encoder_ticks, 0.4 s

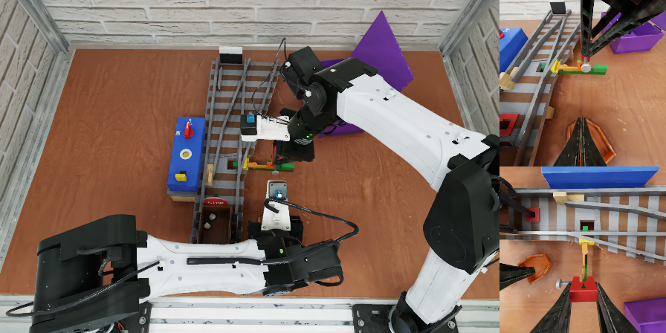R joints 30 109 92 -62 -20 -58, 321 -52 114, -3 38 -92, 100 0 -3, 32. L joints -78 112 69 -32 -54 -70, 210 -40 69, 81 1 -58, 1 -100 -1, 0. Camera -6 6 716, 44 0 -90, 1 -100 0
2394,3291,3095,1346,1819,1389,32,1158,3317,2829,1688,1431,1250,0

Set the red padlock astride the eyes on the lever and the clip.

2402,3264,3051,1399,1828,1408,25,1158,3317,2829,1688,1431,1250,0
